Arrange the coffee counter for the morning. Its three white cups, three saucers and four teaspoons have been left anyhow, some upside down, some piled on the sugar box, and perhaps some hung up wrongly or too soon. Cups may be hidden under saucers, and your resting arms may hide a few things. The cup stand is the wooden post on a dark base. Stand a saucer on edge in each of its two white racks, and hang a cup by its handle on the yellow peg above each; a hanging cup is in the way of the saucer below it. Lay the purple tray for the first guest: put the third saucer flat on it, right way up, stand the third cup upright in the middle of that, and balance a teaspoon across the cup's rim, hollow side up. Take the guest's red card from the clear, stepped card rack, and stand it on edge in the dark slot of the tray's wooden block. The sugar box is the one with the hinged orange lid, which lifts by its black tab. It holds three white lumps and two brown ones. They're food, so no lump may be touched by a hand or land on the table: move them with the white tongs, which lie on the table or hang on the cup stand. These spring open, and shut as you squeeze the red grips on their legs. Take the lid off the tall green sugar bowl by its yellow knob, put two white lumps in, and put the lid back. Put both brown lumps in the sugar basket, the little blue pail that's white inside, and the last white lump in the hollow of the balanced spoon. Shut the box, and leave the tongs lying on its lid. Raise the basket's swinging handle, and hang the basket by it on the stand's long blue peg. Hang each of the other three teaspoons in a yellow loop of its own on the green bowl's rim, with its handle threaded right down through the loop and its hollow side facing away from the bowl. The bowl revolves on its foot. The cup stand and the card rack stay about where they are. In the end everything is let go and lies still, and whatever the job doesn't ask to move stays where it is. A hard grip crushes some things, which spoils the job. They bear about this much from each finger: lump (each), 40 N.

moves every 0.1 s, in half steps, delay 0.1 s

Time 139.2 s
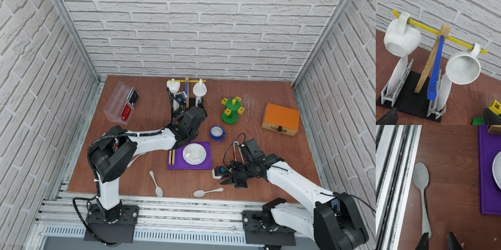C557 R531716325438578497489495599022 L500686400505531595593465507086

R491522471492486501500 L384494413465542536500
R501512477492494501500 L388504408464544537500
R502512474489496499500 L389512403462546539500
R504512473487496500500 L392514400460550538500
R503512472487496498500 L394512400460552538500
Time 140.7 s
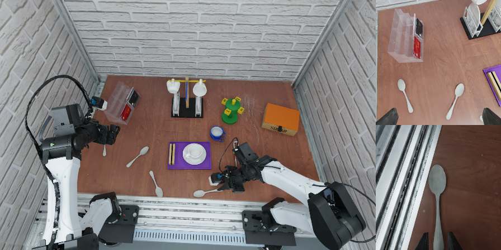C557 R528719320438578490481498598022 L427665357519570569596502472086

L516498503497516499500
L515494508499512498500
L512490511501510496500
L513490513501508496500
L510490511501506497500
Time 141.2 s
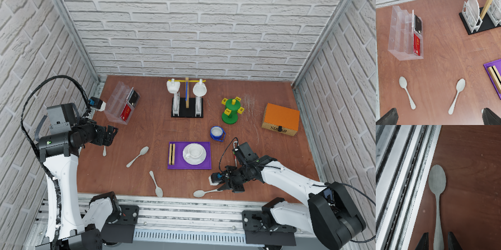C557 R528719320438578490481498598022 L426665356521572567595502468086

L507492508
L504494505
L501496504
L499498503
hold
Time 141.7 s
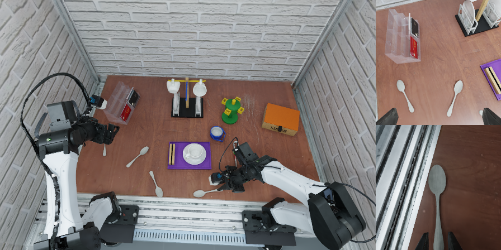C557 R528719320438578490481498598022 L427664357523571566594501466086

hold
R485518499500498500500
R472534497
R472534497
R471532507
R472524517505506503500
R474528517505506503500
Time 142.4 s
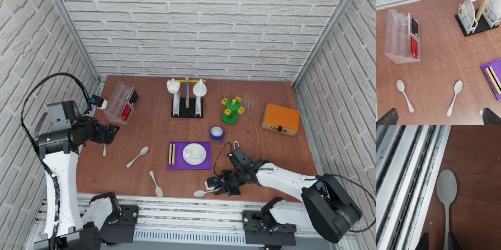C557 R524724317439578485478501598022 L427664357524571566594501465086

R478526516506506500500
R480520517507504502500
R481516519509504501500
R487514517506504500500
R487516513506504500500
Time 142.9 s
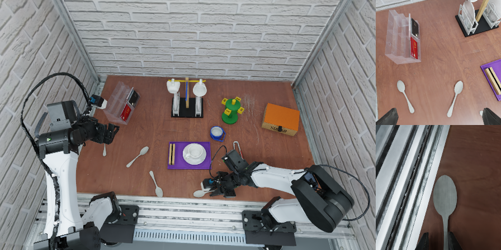C557 R521728317438577486479501598022 L427664358523571566594501465086

R487516513506504498500
R487518513506504498500
R490512514506504498500
R495508516506504500500
R499506515506504500500
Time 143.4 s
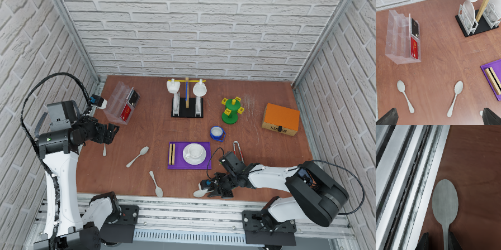C557 R519730317438577486479501598022 L427664358523571566594501465086

R500506513
R500506513
R500506513
R499506511
R501504508
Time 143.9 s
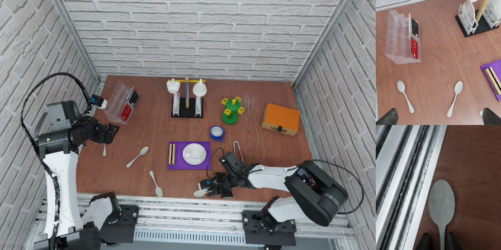C557 R518731317438577488480499598022 L427664358523571566594501465086

R502502506502502499478
R501500502499500498478
R502500499499500498491
hold
hold
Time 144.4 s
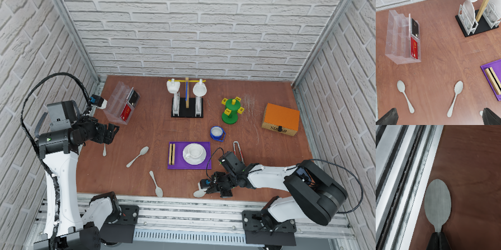C557 R518731318438577489480498598005 L427664358523571566594501465086

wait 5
R502488499
R502476499
R504456494497500499496
R504436494497498499496
R494420502501500502496
R492418507501502504496
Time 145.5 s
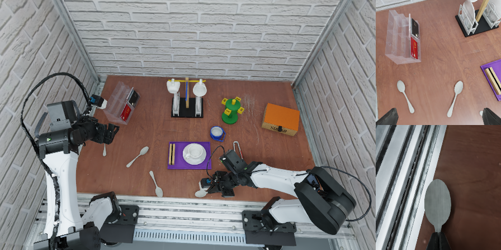C557 R520725318440579488481500598005 L427664358523571566594501465086

R485430532499518504496
R480440555497532505496
R469442592499550509496
R461440622502564512496
R454436649503576516496
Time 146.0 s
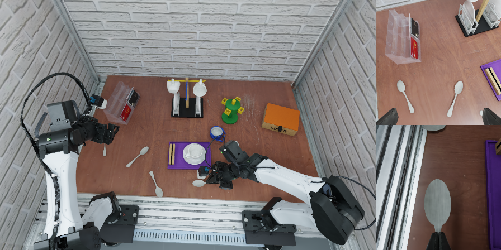C557 R517714326439579497496500600005 L427664358523571566594501465086

R445428669507584521496
R445428667511580522496
R447430656513572521496
R450436632515556520496
R449440615517544522496
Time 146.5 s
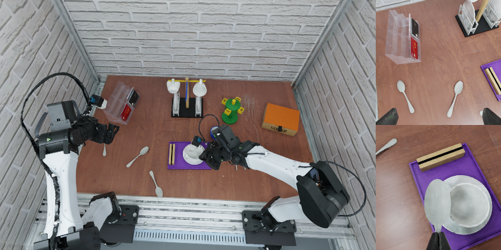C557 R512708350443578524540501592005 L427664358523571566594501465086

R461468580514528518496
R471492553513516515496
R478492535513508513496
R479484526513504513496
R481478521513502513496
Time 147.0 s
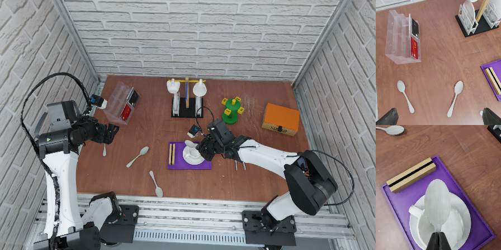C557 R509709360446577534553500585005 L427664358523571566594501465086

R483478518513502513496
R484480516510500511496
R484480516510500511496
R485482513509500510496
R487484511509500508496
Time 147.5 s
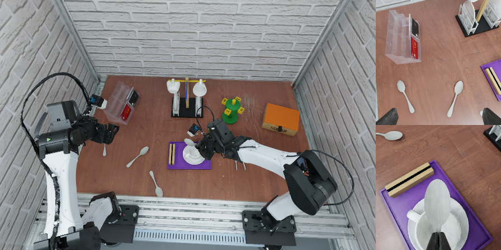C557 R508708361445575536554500584005 L427664358523571566594501466086

R490488507506498506496
R493492504
R496496499
R497500497
R499500496
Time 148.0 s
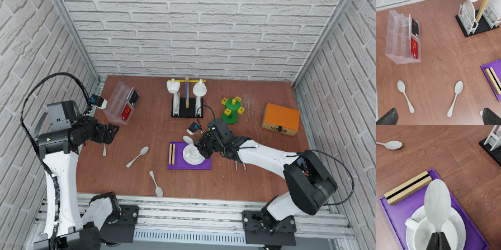C557 R507706363443572539555498584005 L427664358523571566594501466086

hold
hold
hold
hold
hold
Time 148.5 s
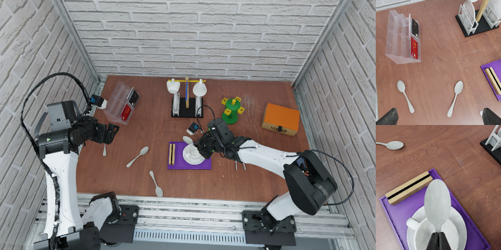C557 R507706363442572538554499584005 L427664358523571566594501466086

R501520497
R503536495
R503536495499500498496
R502536499
R497526505
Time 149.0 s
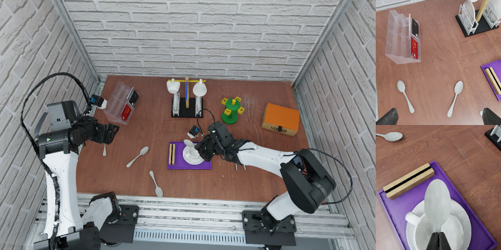C557 R508711361443573537554500584005 L427664358523571566594501466086

R497526505
R499526503500500500496
R499518504
R497514505
R499516504
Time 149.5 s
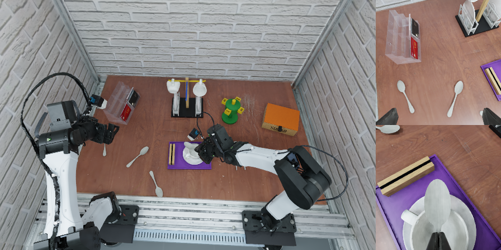C557 R508715361443573537554500584005 L427664358523571566594501466086

R501516504
R501518504
R499516504
R499512504
R501512504
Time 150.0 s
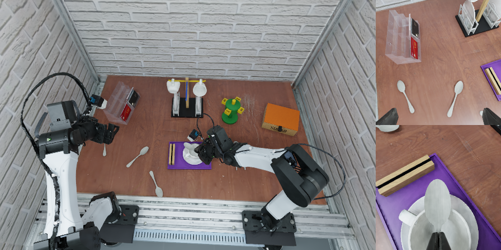C557 R508717361442573537554500584005 L427664358523571566594501466086

R503510501
R503512501
R504512501
R504510501
R504510499
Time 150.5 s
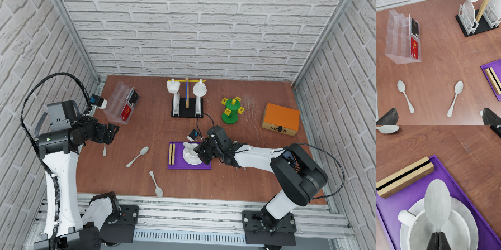C557 R507717361442572538554500584005 L427664358523571566594501466086

R506510498
R506510498499502496514
R506510498499502496514
R506510498497502497512
hold
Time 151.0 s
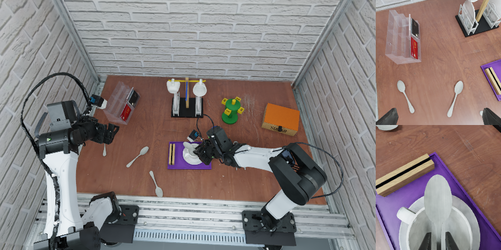C557 R508719361442573537554500584017 L427664358523571566594501466086

hold
hold
hold
hold
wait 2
R500498500500500500482
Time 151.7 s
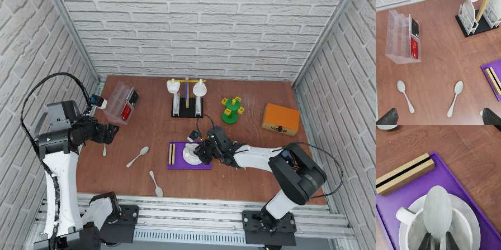C557 R508719361442573537554500584017 L427664358523571566594501466086

R500498500500500500482
R500496500500500500487
R500496500500500500488
R500496500500500500488
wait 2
R498492501
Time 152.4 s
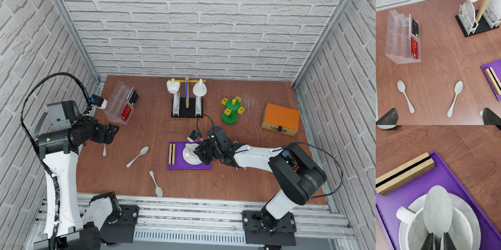C557 R508719361442573537554500584013 L427664358523571566594501466086

R497486503
R492482507
R487478511
R487478511
R487478511506500504490
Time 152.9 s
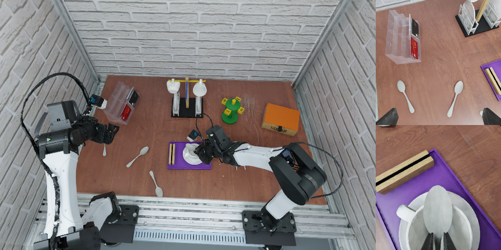C557 R508719361444575535554500584013 L427664358523571566594501466086

R486482509506500506490
R484480509506498506490
R484480509507498508490
R484478509507498508490
R484480509507498508490
R484480509507498508490
R486482509506500506490
R489486506504500505490
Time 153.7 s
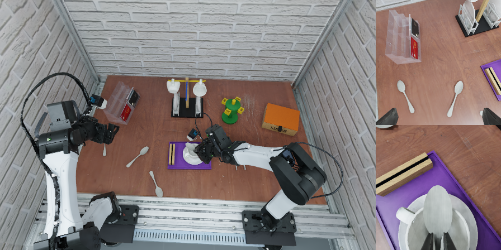C557 R507718362444575536554500584013 L427664358523571566594501466086

R494490502
R499494503
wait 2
R498498501
R497500503498500501490
R495500504496498501490
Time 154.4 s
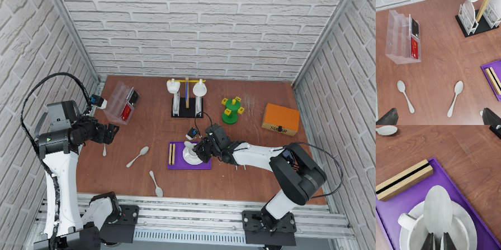C557 R506716362443573537554500584013 L427664358523571566594501466086

R493502504494498500490
R496512501491498499490
R501522497488500495490
R506538492487500494490
R510544491487500492490
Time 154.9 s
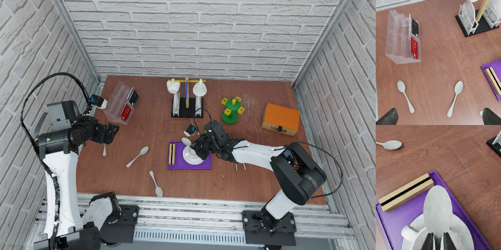C557 R503712364440570538553500585013 L427664358523571566594501466086

R511542490487500492490
R512536492489500493490
R510532493489500493490
R510532493491500492490
R510532493491500492490
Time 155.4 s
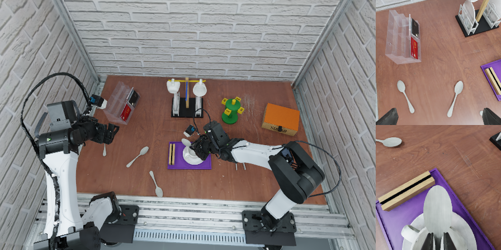C557 R503714364440571536553501585013 L427664358523571566594501466086

R510528493492500494490
R508520493494500496490
R506510494
R505508496497500499514
R505506496499500498512
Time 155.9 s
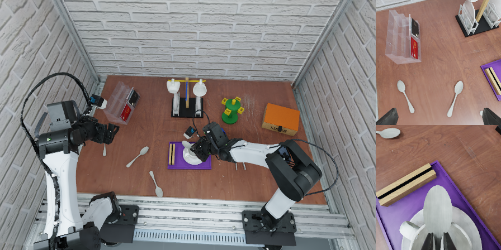C557 R504717363442574534553503585013 L427664358523571566594501466086

R504506499499500498510
R504506499
R504506499
R504506499
R504506499
R503504497
R503504497
R503504497
R503504497
R502502499
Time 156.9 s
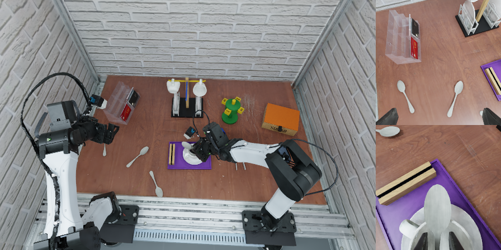C557 R504718363442574533553503585024 L427664358523571566594501466086

hold
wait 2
R508490498 L497514522494500500495
R515482493 L493528544490498501495
R524472484499500498500 L487556582483492506491
R531460478498500501500 L481574611480488511491
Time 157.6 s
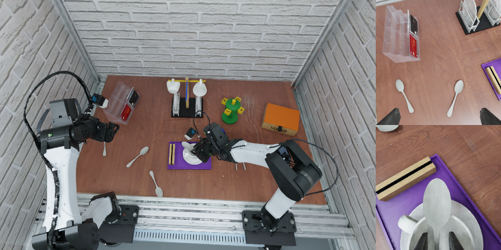C557 R506719362443576532553504585024 L427668361524574563594499465080

R546444466497500499500 L475584626479486513491
R562438457492502496500 L470584627480482515491
R591430456492514496500 L471578625480484515491
R612424462492524496500 L475572624482486514491
R627422463495534497500 L479580618477488514491
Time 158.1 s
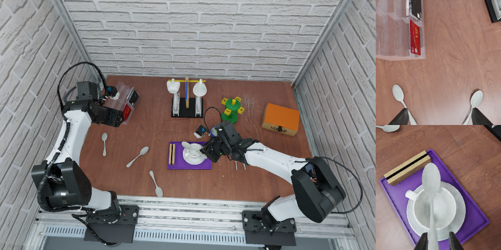C557 R518707358446576536558503581024 L424688383516588545596498471063

R628422467495536497500 L481588609473488513491
R628426467495538497500 L484586602470490512493
R627428472493540498500 L486584595470490512500
R622416475496538499500 L490568573475492508500
R618400481501536502500 L494556554481494506500
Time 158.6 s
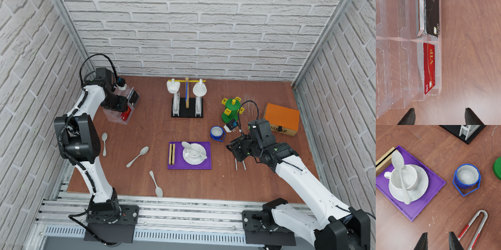C557 R545691354458576549578502563024 L421705408508595531597500475051

R612394481505534503500 L497532518485496505500
R606398478505530503500 L499516498489498504500
R601402480505528503500 L501510485490498501500
R598404483507528502500 L501510483490498501500
R577416490507522502500 L501508485492498501500
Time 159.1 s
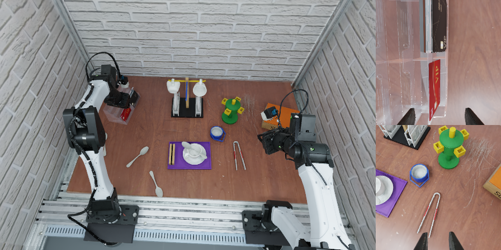C557 R572671354476573563593500536024 L421710415507596528597500477051

R559430496509518501500 L500508487492498501500
R526456496507506502500 L501508489494498500500
R504472494 L502506493
R490478495505496503500 L501508496
R489476497505496503500 L501506497
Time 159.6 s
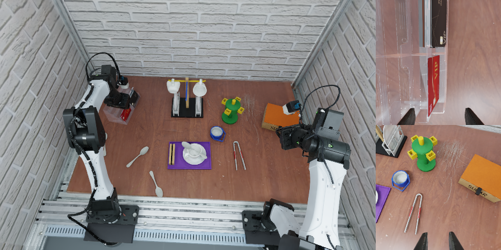C557 R583664353484573567597499524024 L421710413506597525597500477051

R489476499507496502500 L499506498
R492474501507496502500
R492478501507496502500
R494486500
R497494499
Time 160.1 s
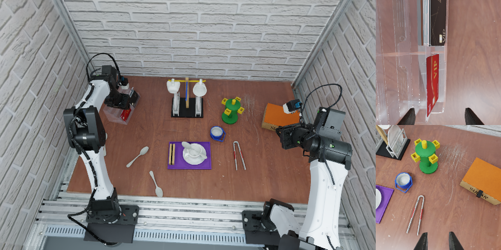C557 R582661353483571568597500525024 L421711413506597525597499478051

hold
hold
hold
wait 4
L501518502499502503500
L501534504499504503500
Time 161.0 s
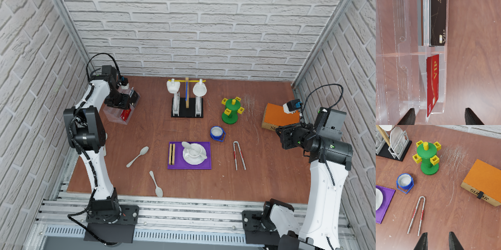C557 R582661353482570569597500526024 L421711413506597525597499478051

L501534504499504503500
L502538506
L503532510
L503526510
L503524510
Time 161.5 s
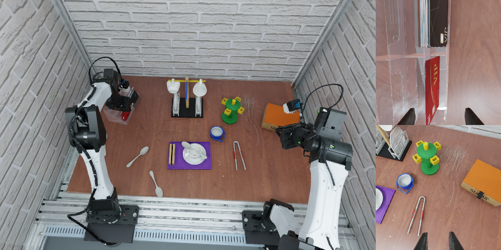C557 R582661353482570569597500526024 L421716413506597524597500478051

L504524507
L504524507
L504520505
L504520505
L504520505
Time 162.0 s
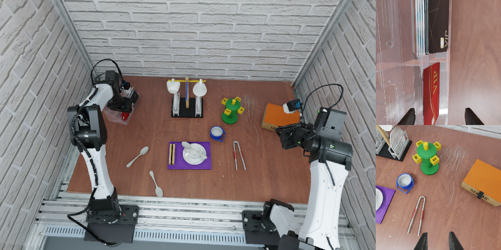C557 R582661353482570569597500526024 L421720415506597525597500477051

L503518503
L503516501
L502512499
L502508499
L504508499
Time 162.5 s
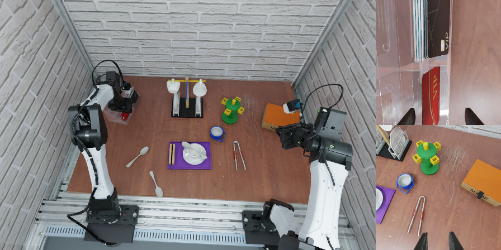C557 R582661353482570569597500526024 L421721415506597525597500477051

L503508497
L501508497
L501506497
hold
L500500500501502502460
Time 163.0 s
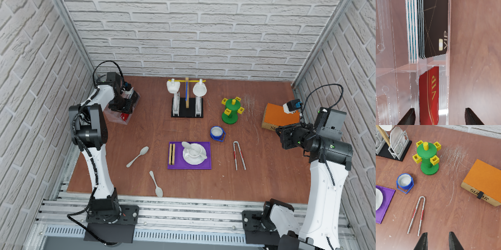C557 R582661353482570569597500526024 L421722415506597524597500476051

L500498500500502500460
L500498500500500500468
L501498502500500500488
hold
hold
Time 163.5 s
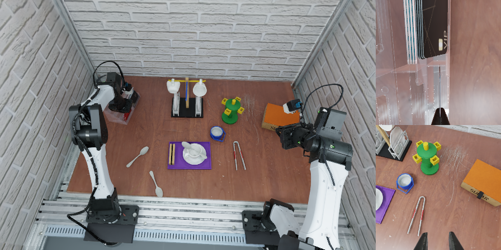C557 R582661353482570569597500526024 L421723415505597524597501476000

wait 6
L498486501
L498474501
L497462497
L496456493498500501500
L495438491
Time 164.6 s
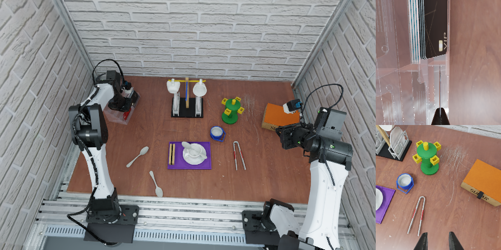C557 R582661353482570569597500526024 L421721415505597524597501476000

L494416494
L496422495502496499500
L498438488502494499500
L528466462504488499500
L554472447508482498500
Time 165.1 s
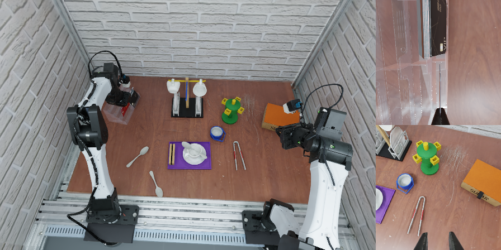C557 R582661353482570569597500526024 L421711416505597523597500476000

L589472419510478499500
L608466411514476498500
L612468405516474497500
L607476402513472496500
L601484402511470496500
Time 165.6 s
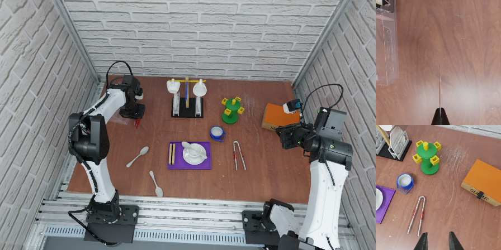C557 R582661353482570569597500526024 L442712395504598520598500482000

L598490401510468497500
L600492399510468497500
L600492399511466494500
L597492402509470495500
L591494405509472495500
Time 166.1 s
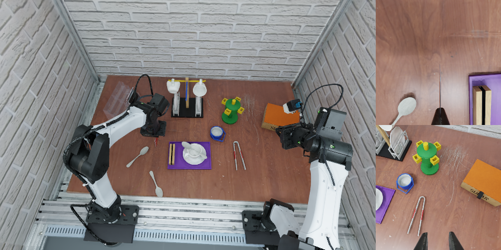C557 R582661353482570569597500526024 L467713373502598520600500490000

L572494424508480498500
L551496437506488498500
L519492467506488498500
L494492487506488500500
L480492498504490501500
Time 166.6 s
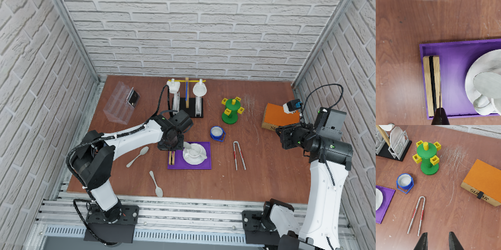C557 R582661353482570569597500526024 L484713359504597522600498493000

L481492500504492501500
L481492500504494501500
L483492499504494501500
L485492500504496501500
L490492503
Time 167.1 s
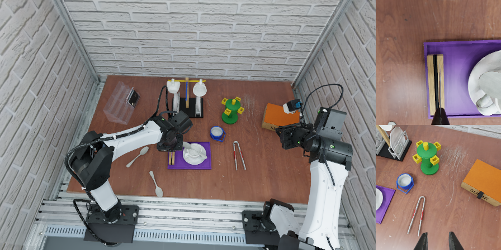C557 R582661353482570569597500526024 L483713359502597523600499495000

L492496502
L494500502
hold
hold
hold
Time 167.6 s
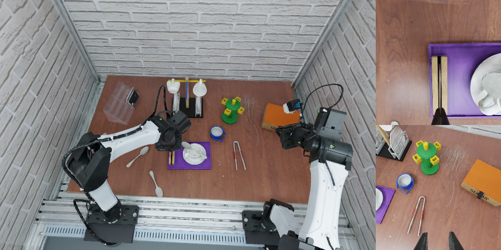C557 R582661353482570569597500526024 L481712359502597525600499497000

hold
L502508499
L502514499499498498500
L500518500
L503520501
L506520504
L508520504
L508514504
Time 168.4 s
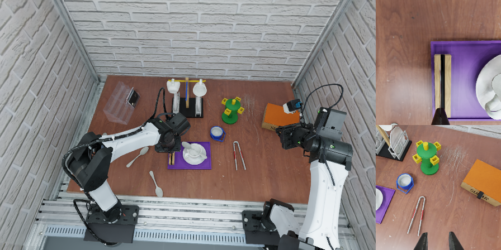C557 R582661353482570569597500526024 L480715359501597524600499497000

L508512504
L508510504
L505510503
L504510501
L504510501
